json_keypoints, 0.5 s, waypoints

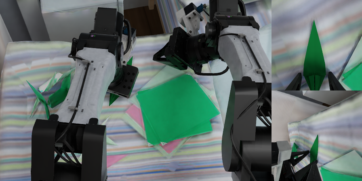R 537 -146 69, 39 67 -63, -18 -62 -76, 0. L 517 -47 15, 23 -17 -96, -56 -83 1, 49. Camera 63 13 810, 47 -11 -87, -22 -98 0
{"right": {"points": [490.0, -226.1, 145.2, 538.8, -139.8, 76.8, 535.3, -152.3, 61.6]}, "left": {"points": [488.9, -26.8, 129.7, 497.3, -75.7, 15.1, 535.9, -18.4, 14.4]}}

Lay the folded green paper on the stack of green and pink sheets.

{"right": {"points": [490.0, -226.1, 145.4, 538.9, -139.9, 77.1, 535.4, -152.3, 61.8]}, "left": {"points": [490.7, -27.4, 120.5, 499.7, -76.8, 6.1, 538.5, -18.4, 5.4]}}
